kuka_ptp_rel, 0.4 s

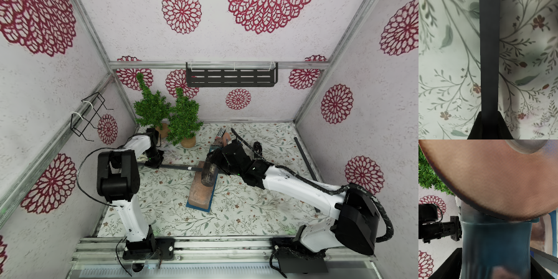R joints 48 91 66 -13 5 74, 319 34 197, 60 53 -60, -17 -64 -75, 67. L joints 5 115 81 -55 -2 -74, 374 340 43, 3 4 -100, 98 -22 2, 14. Camera -56 59 795, 63 0 -77, -1 -100 0

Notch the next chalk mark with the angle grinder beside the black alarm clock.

R: PTP_REL {A1 -6.75, A2 4.47, A3 10.15, A4 -12.62, A5 -1.79, A6 -9.74}
R: GRIP(27.2)
L: GRIP(0.0)
